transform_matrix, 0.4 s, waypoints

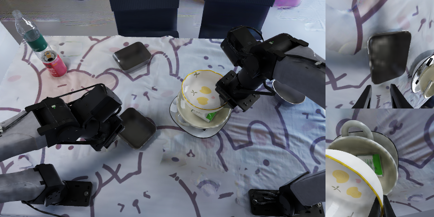R 251 -154 148, 8 17 -98, -68 -71 -17, 5. L 165 157 112, 28 -25 -93, 71 -60 37, 30. Camera -77 -1 737, 46 4 -89, 5 -100 -2
right matrix: 0.727 -0.683 0.075 0.251 -0.684 -0.710 0.166 -0.154 -0.060 -0.172 -0.983 0.148; gripper: 0.005
left matrix: 0.648 0.708 0.281 0.165 0.762 -0.600 -0.245 0.157 -0.005 0.373 -0.928 0.112; gripper: 0.030

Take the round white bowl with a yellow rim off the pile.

right matrix: 0.731 -0.668 0.140 0.330 -0.681 -0.703 0.204 -0.214 -0.038 -0.244 -0.969 0.185; gripper: 0.000
left matrix: 0.648 0.708 0.280 0.165 0.762 -0.600 -0.245 0.157 -0.006 0.372 -0.928 0.112
